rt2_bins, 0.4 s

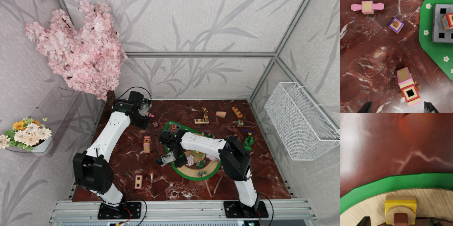R 229 15 36, 0 -3 -100, 95 32 -1, 57. L 372 203 202, 41 -14 -90, -41 -91 -5, 49. Camera -128 68 882, 64 -1 -77, -1 -100 0

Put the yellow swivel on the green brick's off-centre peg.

0 128 128 120 128 128 128 96 128 128 130 128 127 129 116
